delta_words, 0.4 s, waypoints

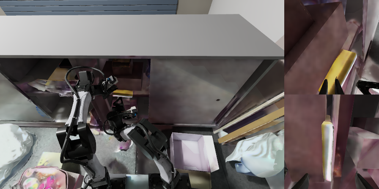R -147 673 509, 9 3 100, 5 100 -4, 65. L -173 576 545, 68 46 56, 43 36 -82, 9. Camera 1148, -1 76 65, 100 2 0

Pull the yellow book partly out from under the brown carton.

R left 5 up 6 away 1 tipaway 1 tipleft 2 close 1 L close 1
